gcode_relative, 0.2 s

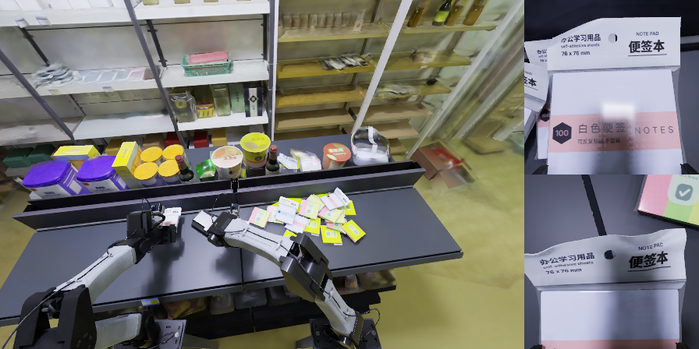R 295 58 90, 41 -7 -91, -15 -99 1, 76. L 332 337 71, 62 4 -79, 5 -100 -2, 76. Camera -48 -52 854, 65 0 -76, -1 -100 -1

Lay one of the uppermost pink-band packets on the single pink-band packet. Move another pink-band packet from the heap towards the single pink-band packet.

T1 G91 G1 X-4.2 Y19.3 Z-17.0 A-0.2 B0.2 C0.1 S34.3
T2 G91 G1 X0.0 Y0.0 Z0.0 A0.0 B0.0 C0.0 S35.1
